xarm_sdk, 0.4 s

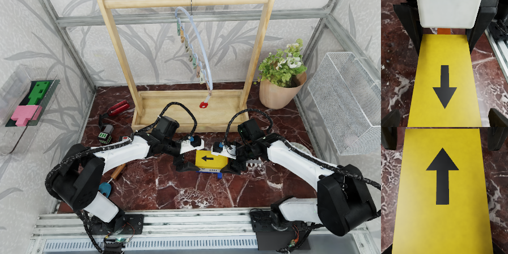R 208 -113 92, 7 61 -79, 99 -11 0, 73. L 219 -9 116, -9 -81 -57, -100 9 3, 91. Camera -145 2 867, 56 1 -83, -2 -100 -3
right.set_servo_cartesian([207.8, -113.4, 92.1, 179.9, -37.7, 83.7])
right.set_gripper_position(667)
left.set_servo_cartesian([218.8, -9.0, 116.2, 177.3, -55.0, -93.2])
left.set_gripper_position(841)

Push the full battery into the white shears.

right.set_servo_cartesian([207.7, -113.4, 92.2, 180.0, -37.7, 83.6])
right.set_gripper_position(286)
left.set_servo_cartesian([215.4, 63.1, 145.7, 179.1, -56.2, -85.7])
left.set_gripper_position(849)
